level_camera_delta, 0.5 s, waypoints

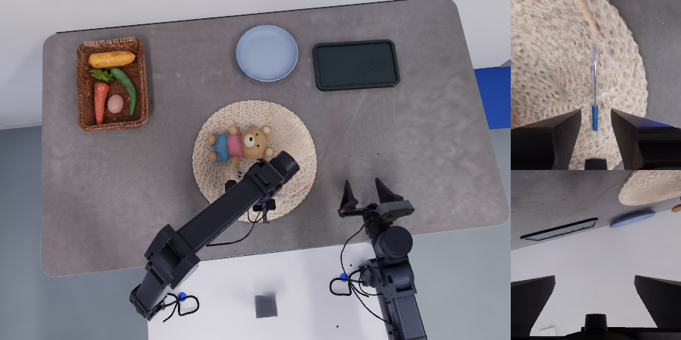R 289 884 142, -19 22 96, -96 -25 -13, 88. L 29 956 123, 0 100 0, 5 0 -100, 30. Camera 1012, 1 98 20, 100 -1 0

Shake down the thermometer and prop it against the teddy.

L498508499499500502499
